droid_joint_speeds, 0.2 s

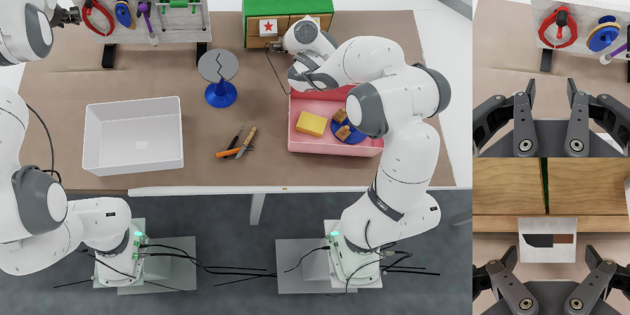R joints 11 25 3 -112 -37 167 46, 704 -204 41, 54 2 -84, 4 -100 0, 88. L joints 2 -24 2 -128 -4 137 1, 555 483 342, 54 2 -84, 13 -99 6, 44. Camera -192 -12 1110, 38 1 -92, 0 -100 -1

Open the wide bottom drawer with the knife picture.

[0.01, 0.00, 0.00, 0.00, 0.01, 0.00, 0.00, 0.00, 0.01, -0.06, -0.01, 0.00, 0.05, -0.12, 0.03, 0.50]
